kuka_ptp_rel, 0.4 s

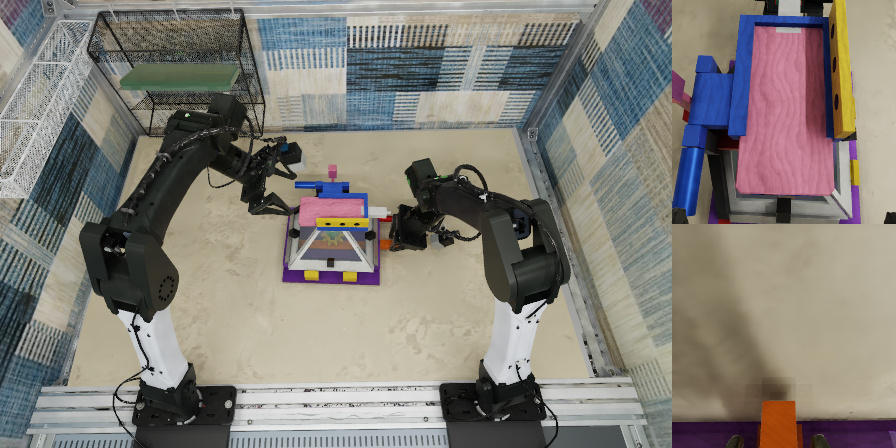R joints 16 113 75 -42 -21 110, 356 -141 33, 2 38 -92, -100 5 0, 30. L joints -15 112 110 -75 42 72, 370 92 230, -2 -69 -72, -100 2 1, 86. Camera -102 -11 898, 51 1 -86, -1 -100 -2

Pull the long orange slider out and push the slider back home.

R: PTP_REL {A1 0.05, A2 -0.23, A3 -0.29, A4 0.38, A5 0.13, A6 0.49}
R: GRIP(25.7)
L: GRIP(86.1)
